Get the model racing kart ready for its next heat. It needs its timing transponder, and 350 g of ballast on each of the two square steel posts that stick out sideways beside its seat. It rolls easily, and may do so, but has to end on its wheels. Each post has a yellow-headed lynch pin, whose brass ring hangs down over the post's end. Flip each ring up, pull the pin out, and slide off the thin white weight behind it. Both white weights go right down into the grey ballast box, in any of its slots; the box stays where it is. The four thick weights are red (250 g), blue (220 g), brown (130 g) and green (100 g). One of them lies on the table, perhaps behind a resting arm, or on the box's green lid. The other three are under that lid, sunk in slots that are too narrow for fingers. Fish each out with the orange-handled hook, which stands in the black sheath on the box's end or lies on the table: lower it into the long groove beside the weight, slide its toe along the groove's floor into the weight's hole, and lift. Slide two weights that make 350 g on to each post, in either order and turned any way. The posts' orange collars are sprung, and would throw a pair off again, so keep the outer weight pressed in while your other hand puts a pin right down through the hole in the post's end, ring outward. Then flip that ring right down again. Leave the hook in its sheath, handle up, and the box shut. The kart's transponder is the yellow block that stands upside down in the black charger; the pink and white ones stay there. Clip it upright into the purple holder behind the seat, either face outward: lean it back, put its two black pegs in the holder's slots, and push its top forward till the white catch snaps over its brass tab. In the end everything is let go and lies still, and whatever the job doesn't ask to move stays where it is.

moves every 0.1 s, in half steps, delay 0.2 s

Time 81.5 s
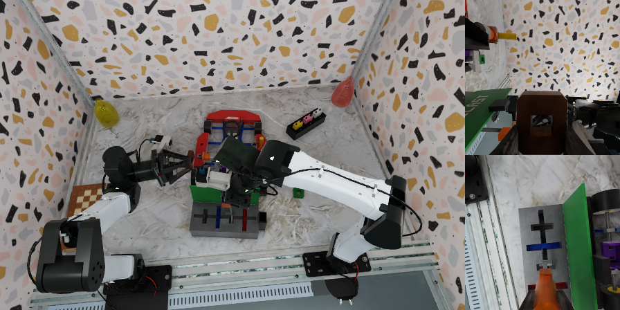C558 R492679325457590503512502599019 L468672353599501516500400505036

R490506499503490510490 L486554555512490503490
R488494501503492510490 L488554557514490501490
R492492501503494510490 L487554561514490501490
R496488500501496508490 L490546559514490501490
R498486500502498506490 L492534556516490501490
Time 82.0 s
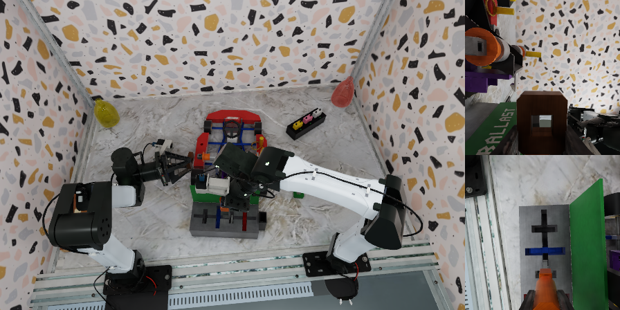C558 R491685325457590501506502600019 L466688361598503520501400510036

R498484500502500506490 L493520544516492501490
R498484500502500506490 L493518538512494501490
R498484500502500506490 L496516532510494501490
R498484500502500506490 L496516532508494501490
R500486500 L496516528506494500490
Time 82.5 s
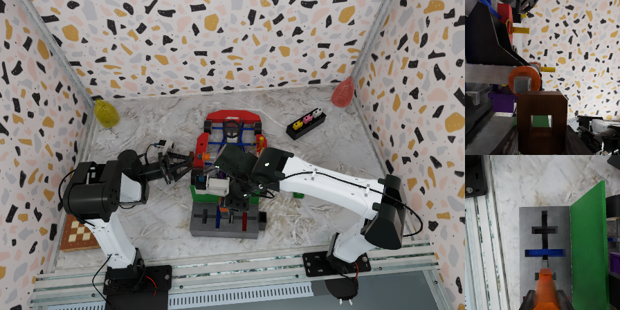C558 R490686325456590501505502600019 L464697368597502524501400507036

R500490500 L496512526504496500490
L496508524
L496508522
L496512522
L496514522502496500490
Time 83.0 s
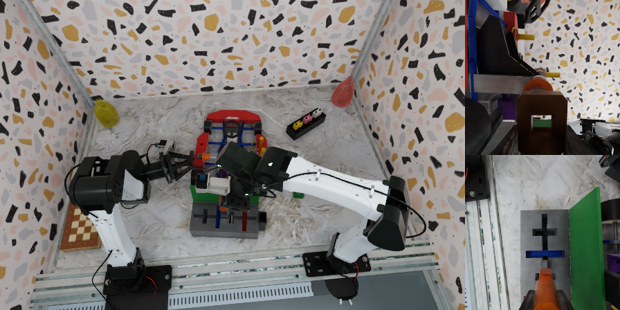C558 R490684325454589501505501600019 L464700371597502525501400506036

L497510518
L497502516
L497498514
L497498514
L497500514
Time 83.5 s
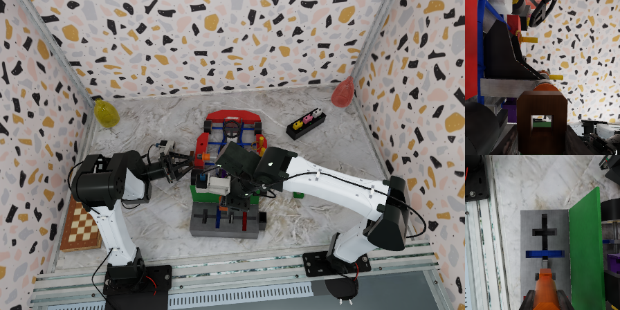C558 R490684325454589501505501600019 L464703372597502526501400506036

L497500514
L497500512
L498500506
hold
hold
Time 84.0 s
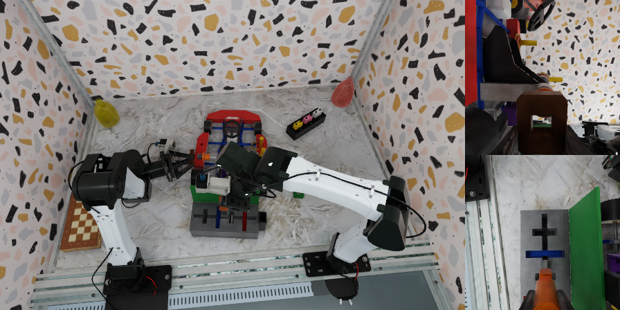C558 R490684325454589501505501600019 L464702374596502526501400505036

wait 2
R498504502 L504500500
R498508502 L508500501
R498512502 L514500499
R498518500 L518498497
R502524498 L520498495
R502526498 L523498494498504500490
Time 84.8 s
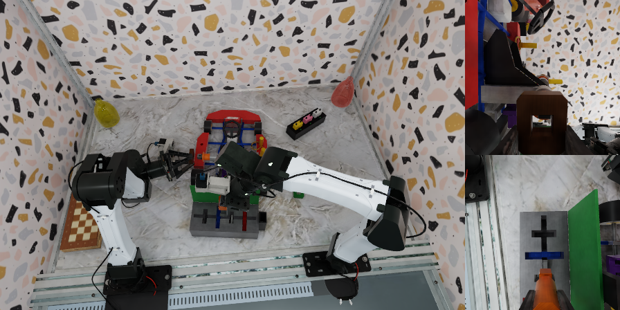C558 R490684325453588502505501600019 L463702375596502528501400505036

R502522498 L519498493
R502518498 L515498493
R502512498 L510498495
R502508498 L510498495
R502504498 L510498495
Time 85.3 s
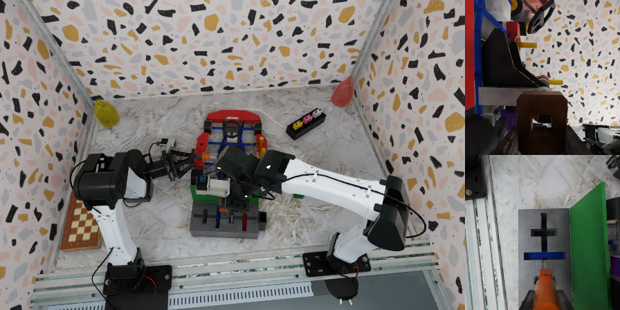C558 R490687325453588501505501600019 L465702375596502528501400505036

R502504498 L510498495
R502504498 L508498495
R502504498 L504498496
hold
hold
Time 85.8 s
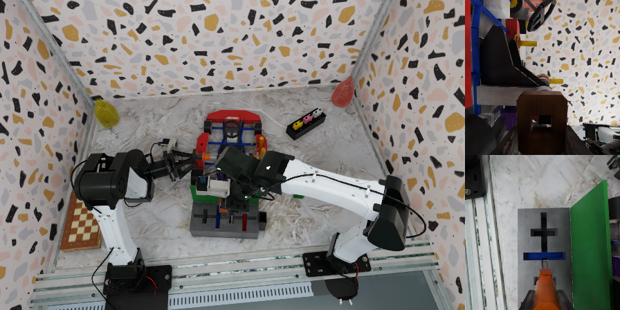C558 R490688325454589501505501600019 L466702374596502527501400505036

hold
L500496498
L500496498
L500496498
L500496498
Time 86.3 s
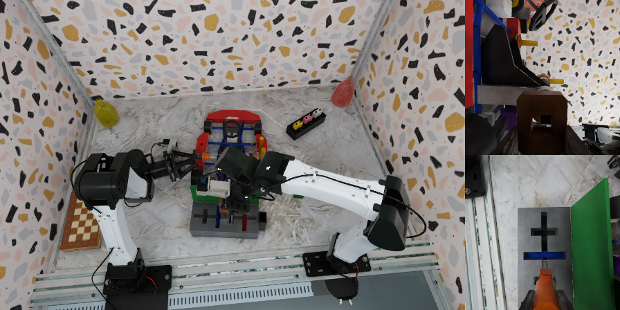C558 R490688325454589501505501600019 L466703374596503527501400506036

L500496498
L500496498
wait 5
L502500498
L502500498
L504500496
L502500498
hold
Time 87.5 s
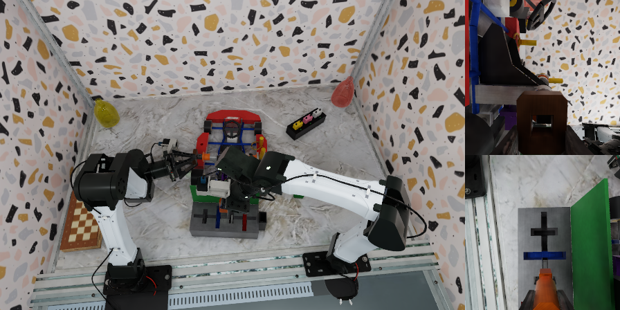C558 R490688325454589501505501600019 L467702374596502527501400506036

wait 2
L502498502
L506498502
L510498501
L512498499
L510498499
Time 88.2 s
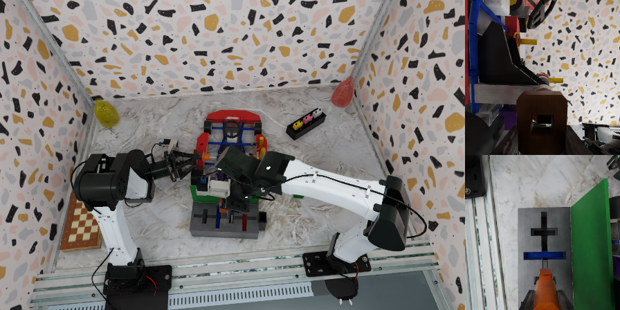C558 R490688325454589501505501600019 L467702374596503527501400506036

L506500498
hold
hold
hold
R498508500 L504502500
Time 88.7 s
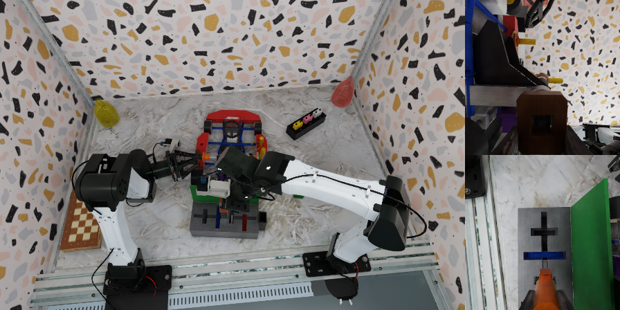C558 R490688325454589501505501600019 L469701374596502527501400505036

R496518502 L508502501
R498532502 L514502501
R498540502 L518502499
R498536502 L516502499
R496528502 L514500499500502500490
R492512503 L508502501
R492502503 L504502500
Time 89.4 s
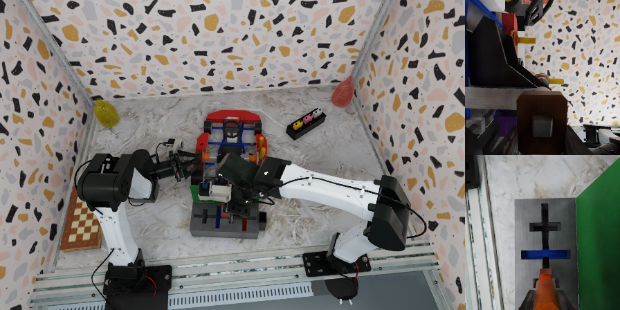C558 R491695325455589501505502600019 L471701373596503526501400506036

R488498503
R482500503
R476500502 L502502500500500500519
R468500504 L502502500500500500519
R464500503 L502500500500500500514
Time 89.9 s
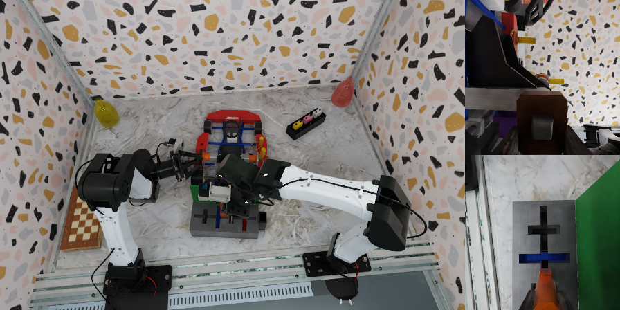C558 R490696325454589501505501600019 L472701373596503526501400506038

R464500505
R471498506
R479498507
R486490505500502498490 L490502501500502500500
R492484503 L480502499
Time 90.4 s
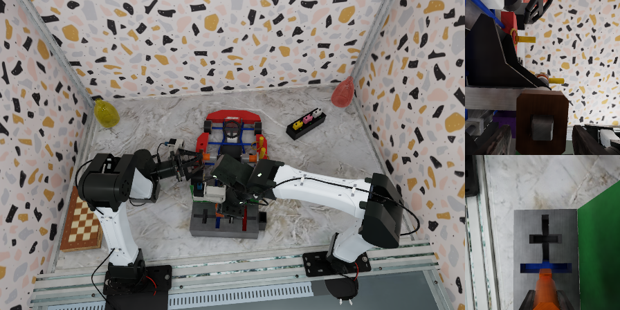C558 R487696325453589501505502600019 L472701373597503526501400506054

R494470504500500494490 L464502499
R500464500499500492490 L446502504
R500448500498500494490 L450500502
R500432500 L462500499500502500500
R500422500 L482502495
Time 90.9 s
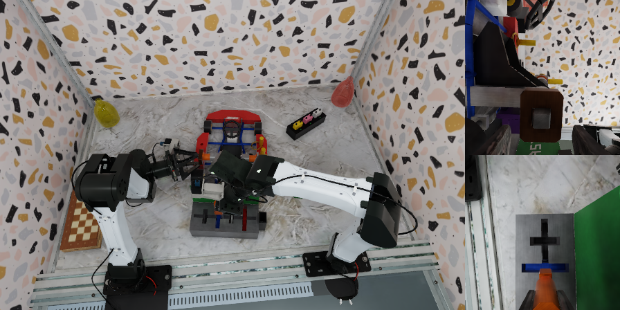C558 R486692326454589501505502600019 L467701374596502528501400505054

R502420500498502496490 L492504495
R520426495498506494490 L493496489498506500500
R541434489498510494490 L489490483496506500500
R547450489498512494490 L489488481494504500500
R565438483500516496490 L485464465492504499500
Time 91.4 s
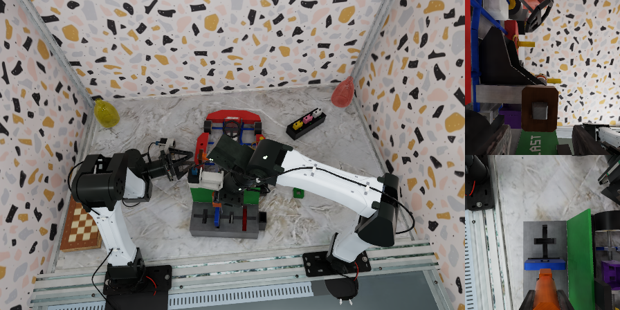C558 R486677325453588501505501600019 L464701374596502527501400505054

R578416480502518502490 L480446446490504499500
R588398478504520506490 L479422430488504499500
R592394477504522506490 L482410422488504499500
R578414482504520504490 L495426427486504499505
R563436487502516502490 L505446434482504499505
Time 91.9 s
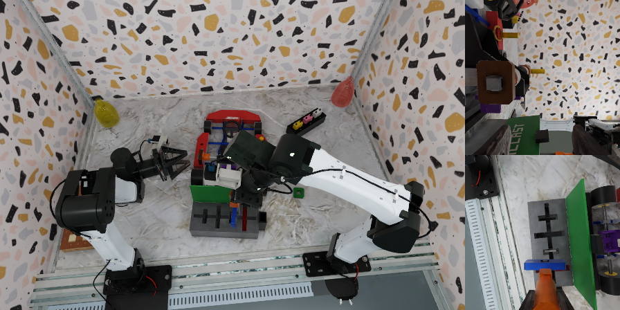C558 R500666321457590504513502599019 L462687367596501527501400502054

R549454492502514500490 L508466446478502498500
R534466496502512500490 L524476448478502498500
R522466500504508502490 L538478449482500499500
R516468501504508504490 L548482451484500499500
R510472503504506506490 L555496458484498499506
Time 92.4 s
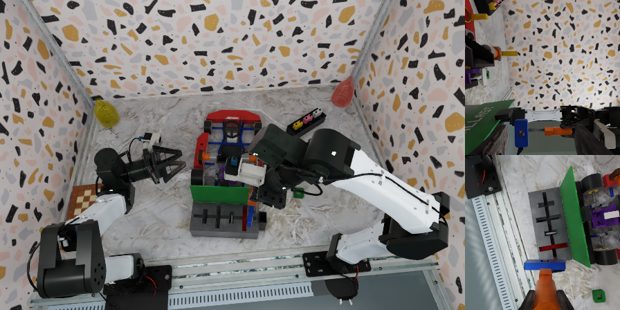C558 R510657318457590507520502598019 L463670355596501526501400499058

R506476504504504506490 L559510464484494501506
R502478504504504506490 L563522466482494501500
R500478504504504506490 L562530468484492501500
R498478506504504506490 L560538470488490501500
R498478506506504506490 L558542472488488503500
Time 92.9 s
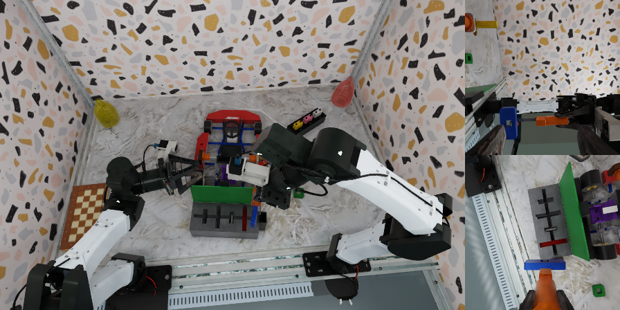C558 R512656317458590507522502598019 L476664343598500521501400498063

R498482506504502506490 L552544470490488503505
R498490504 L550542468492488503505
R498496502 L547546465494488504500
R498496502 L543546463496488502500
L535540462498488502500
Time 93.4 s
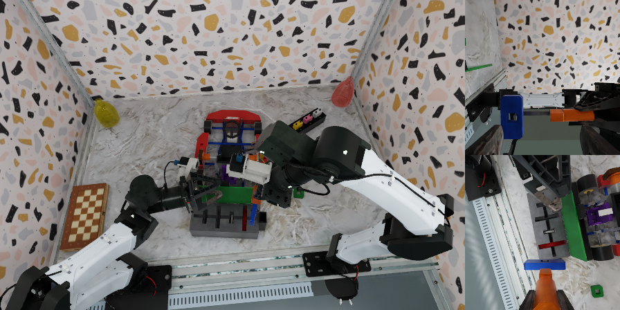C558 R512653318456589509523501597019 L490669331598501519501400501068

L529530466500488500500
L519518481502488498500
L513514487502488498500
L509516489500490498500
L509518489500492500500
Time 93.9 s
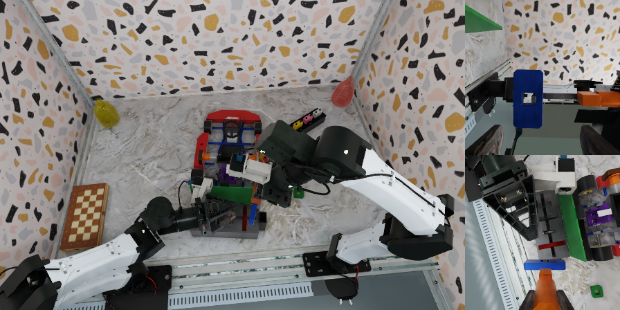C558 R512653318455589509523501597019 L500677318598504517503400503068

L507516488
L505512492
L504512494500496500500
L502514494
L505514492
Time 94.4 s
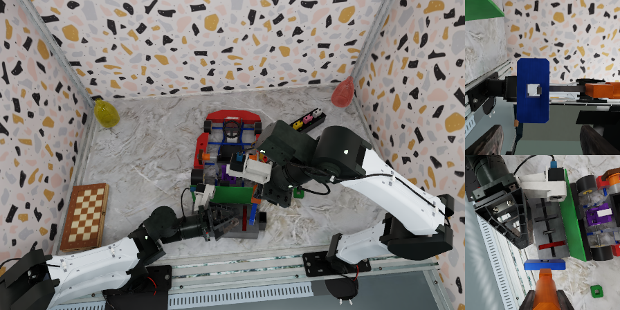C558 R512653318455589509523501597019 L502678315598503519503400503068

L505518490498500502500
L505516492
L502516500
L500514502
L500514502
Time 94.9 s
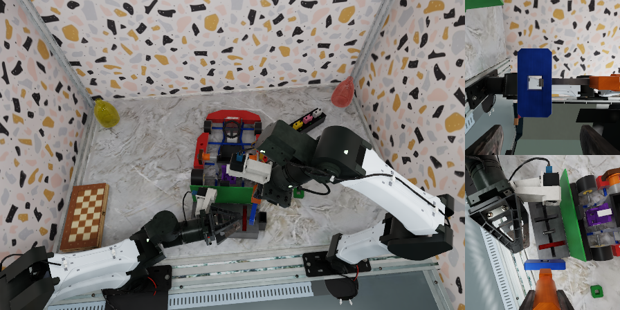C558 R512653318455589509523501597019 L503679312598503518502400502068

L500514502
L500514502
L500514502
L500508500
hold
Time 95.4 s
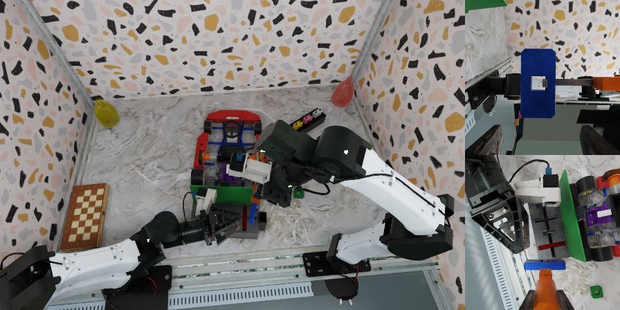C558 R512653318455589509523501597019 L503680312598503519503400503068

hold
hold
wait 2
L508498499502500498500
L514494499504498496500
L524496500
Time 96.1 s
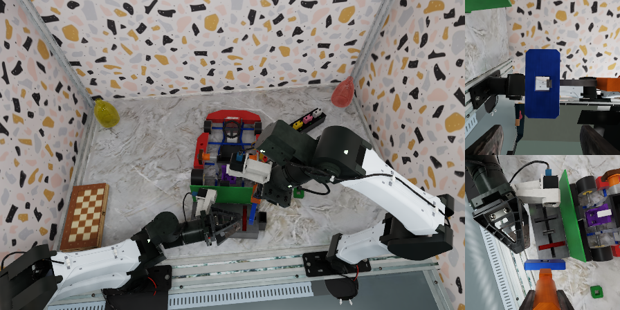C558 R512653318455589509523501597019 L503681312598504519503400503068

L530494502504498496500
L534488506504498496500
L535478511506498494500
L533464512507498490500
L527464512507498490500
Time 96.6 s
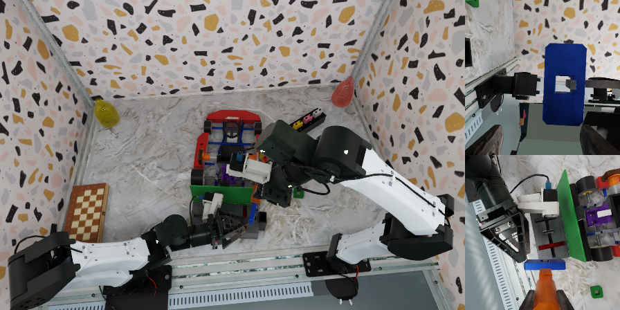C558 R512653318455589509523501597019 L507685311598507518507400504068

L517470509507500492500
L512474507506500494500
L510476505504500494500
L510478503504500496500
L510478505504500496491
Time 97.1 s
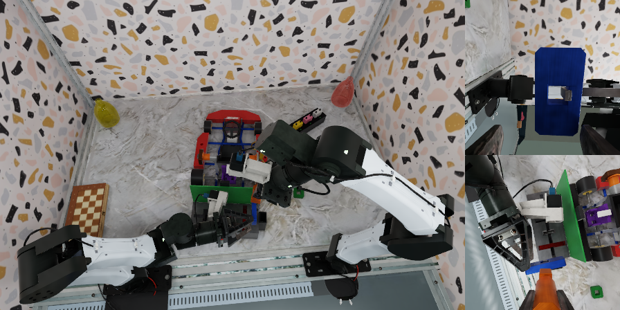C558 R512653318455589509523501597019 L511684312598506519505400503068

L508480505504500496491
L506486502504500498482
L502496502502500500482
L502500500502500500482
L502502500500500500482
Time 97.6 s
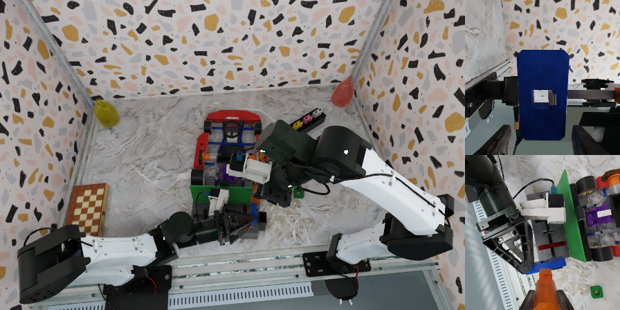C558 R512653318455589509523501597019 L512681313598503519503400502049

L502502500500500500482
L500502500500500500482
L500502500500500500491
L500502500500500500491
R500504500 L500498500500500502491
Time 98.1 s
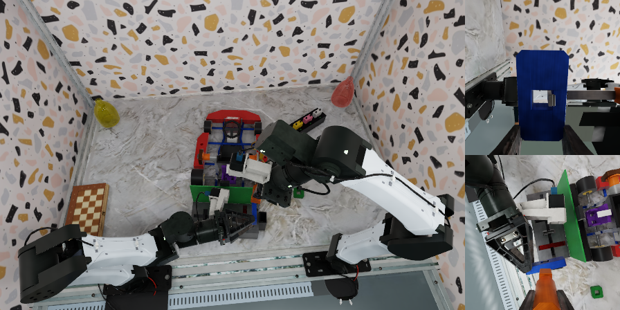C558 R512653318455589509523501597019 L512681313598503519503400501036

R500508500 L500496502
R500512500 L500490500
R500514500 L498488500500498500490
R500514500 L498488498
R502512500 L498486498
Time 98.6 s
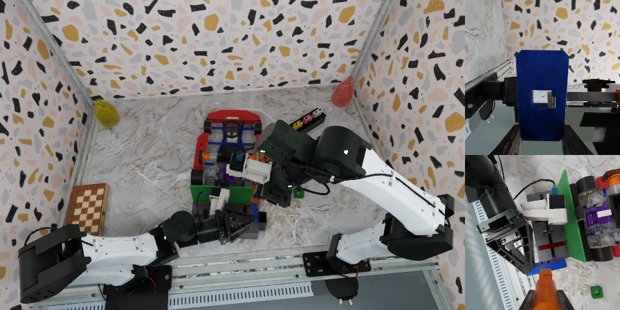C558 R512653318455589510523501597019 L512681313598504519504400502036

R508512499 L490486499
R512512497 L482486501
R516510495 L478486500502502498490
R516514495 L480490501
R518518495499500492490 L478494500
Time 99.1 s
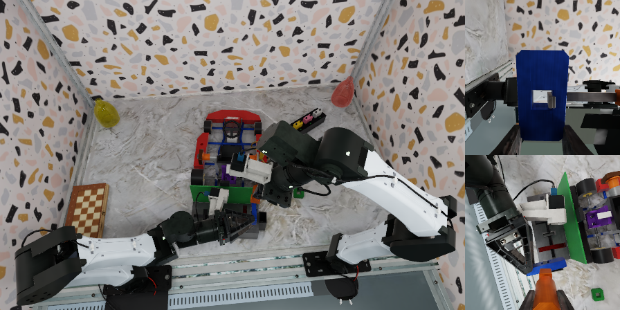C558 R512653318453588510523501597019 L511681313598505520504400502036

R522524496497500490490 L476498502
R527526494497500488490 L474500502
R531526494497502486490 L476500502500500498490
R533528492497502484490 L482504501
R534532495497502482490 L484506501
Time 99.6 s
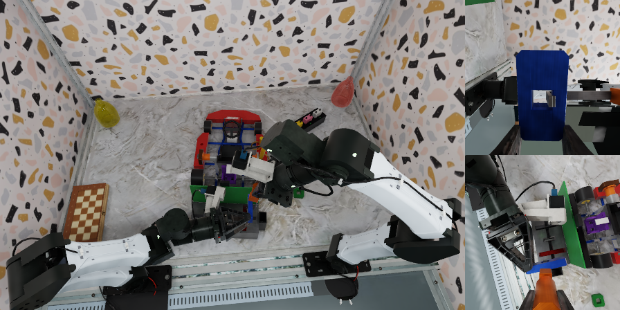C558 R511651318448585511523502597019 L509679313598504519504400502036

R534532495497502482490 L486506503
R534532495497502482490 L486506503
R534532495497502482490 L486506503
R531528494497502482490 L486506503
R522520496497500486490 L490500503
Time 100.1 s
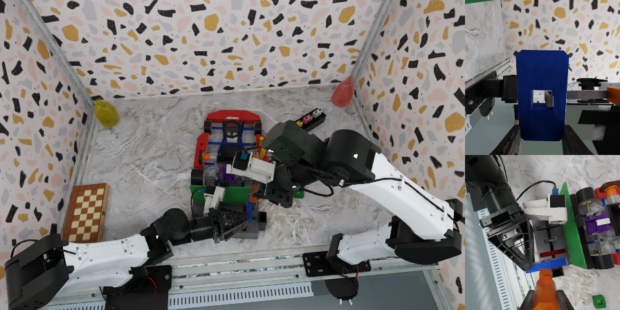C558 R512652318449585510523502597019 L508679313598504518504400502036

R506510500498500494490 L496486500502500494490
R496504502 L500478498505500492490
R492502503 L502478498505500492490
R492502503 L502482498503500492490
R492502501 L502484498502500494490
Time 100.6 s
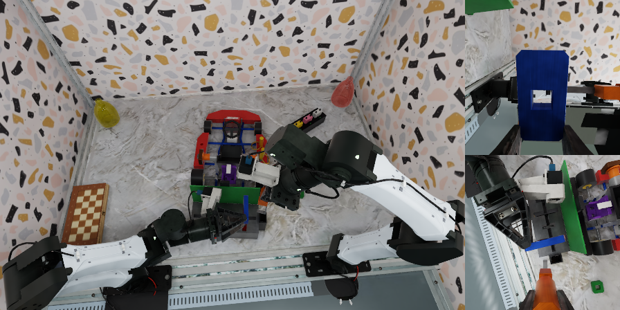C558 R516654317455589510524501597019 L506681314598506520506400503036

R492502501 L502486498502500494490
R492502501 L502490498
R492500501 L502492500
R494500502
R496498502
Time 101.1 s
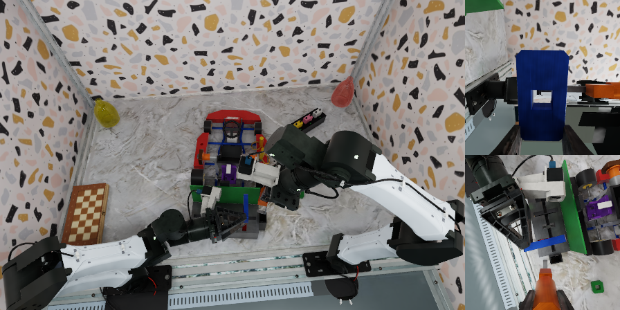C558 R516654317455589510524501597019 L506680314598504520504400502036

hold
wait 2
R500502502500508500490 L492506499498506504490
R500504506500516502490 L480512499496510506490
R501510508500526502490 L459502511496510506490
R505516510502536502490 L440496522496510506490
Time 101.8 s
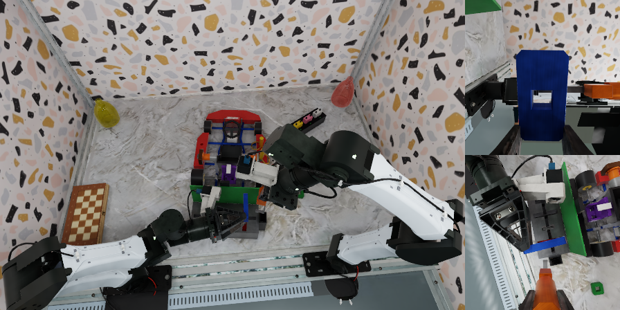C558 R515655317455589510525501597019 L506679314598503520503400502036

R507510509502534502490 L442500520495510508490
R509504509504536504490 L451496516493514510490
R509502511504538506490 L461490517491516511490
R509508509504538504490 L460472525491514509490
R509504509504532504490 L473468514496514506490
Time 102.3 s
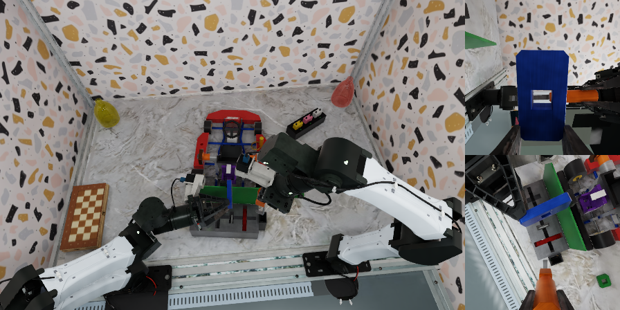C558 R515659319459590516540502592019 L495674323597501522500400501036

R509502511506534504490 L475464514496516504490
R511504511506536504490 L474468520496516504490
R511508511506538504490 L467460538496512504490
R511504511506532504490 L478470528494512504490
R511502513506534504490 L478480530494514504490
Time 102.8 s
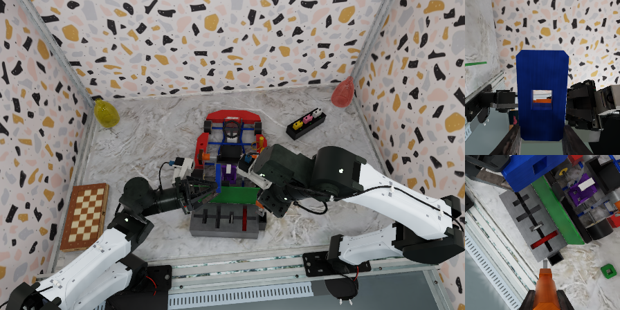C558 R516662319463590523556501583019 L487665331598500521500400500036

R513504513506536506490 L475492540494514506490
R513508511506540504490 L466492560494510506490
R513504509506532504490 L473490540498508504490
R513502511506532504490 L476504532502510502490
R513506513506536502490 L474524532504512502490
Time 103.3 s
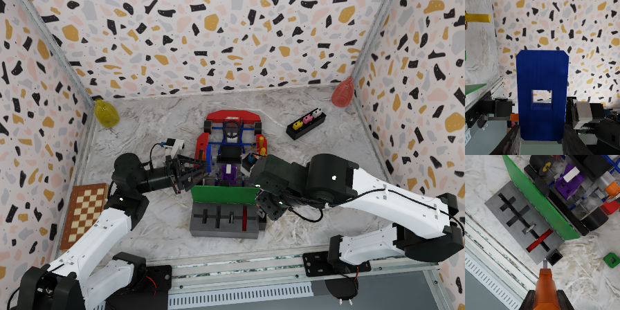C558 R516666320468590530570501572019 L481660343598502522501400503036

R513512513506538502490 L466540554502510502490
R511508511506530500490 L475530540502508502490
R513510513506532500490 L478530528506508500490
R513512515506536498490 L478534522510510501490
R513518515506540498490 L469552534508508503490
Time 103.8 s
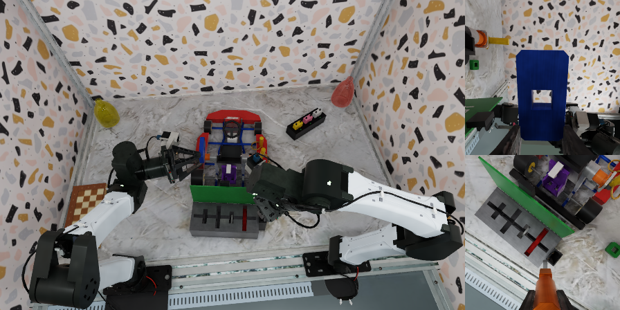C558 R517668320471589535581503559019 L476667353598503521502400506036

R513514513506532496490 L476546526504506502490
R515514513506532496490 L476548522504508502490
R517512513508534497490 L478552520506508500490
R519518513508538497490 L472570528502508500490
R519514511506530494490 L476554520
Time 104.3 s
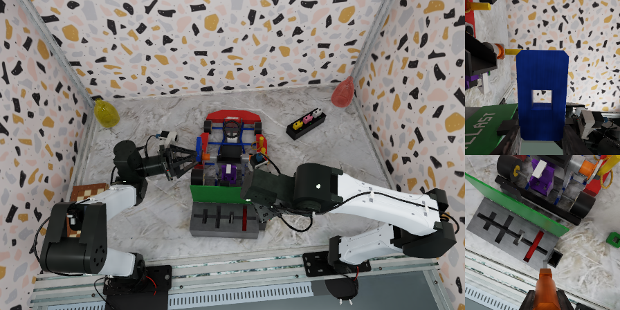C558 R517671321477589539590504544019 L472676360598503519502400503036

R521514512506532494490 L477552514502506502490
R523512512508534495490 L479550513504508502490
R523516512509534493490 L477562518502506502490
R523514512509530491490 L479560514496506500490
R525512512509530491490 L481552507496506500490
